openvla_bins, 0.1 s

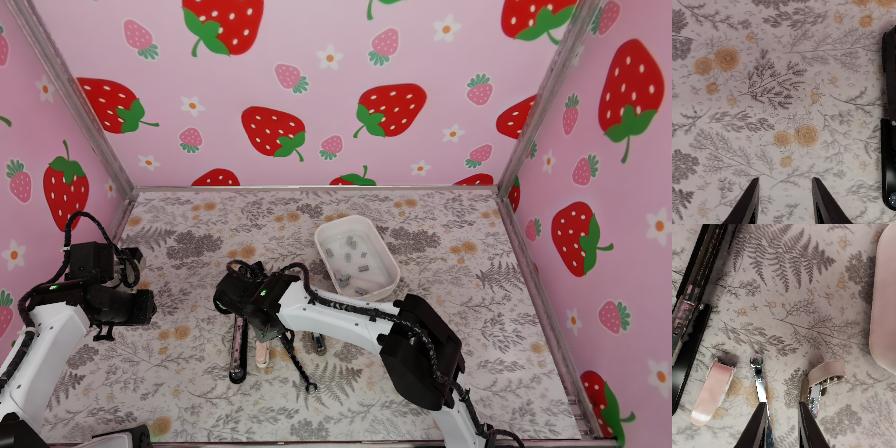R -114 199 841, 0 24 97, 89 -44 11, 24. L -403 179 820, 0 27 96, 100 -2 1, 39. Camera 885, 0 -64 -77

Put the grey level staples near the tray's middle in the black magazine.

136 123 132 122 127 114 66 128 128 128 128 128 128 106
